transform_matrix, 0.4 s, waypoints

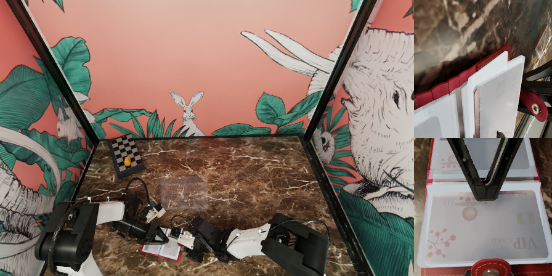R 184 75 20, 19 66 -73, 96 -27 1, 21. L 203 150 27, -19 -78 -60, -12 -58 80, 15. Camera -91 -18 893, 69 0 -73, -2 -100 -2
right matrix: 0.189 0.964 0.189 0.184 0.702 -0.267 0.660 0.075 0.686 0.008 -0.727 0.020; gripper: 0.021
left matrix: 0.974 -0.122 -0.192 0.203 -0.227 -0.583 -0.780 0.150 -0.017 0.803 -0.596 0.027; gripper: 0.015

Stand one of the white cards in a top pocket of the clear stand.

right matrix: 0.188 0.964 0.186 0.184 0.698 -0.265 0.666 0.076 0.691 0.005 -0.723 0.020; gripper: 0.012
left matrix: 0.975 -0.148 -0.167 0.204 -0.223 -0.681 -0.698 0.149 -0.011 0.717 -0.697 0.019; gripper: 0.016
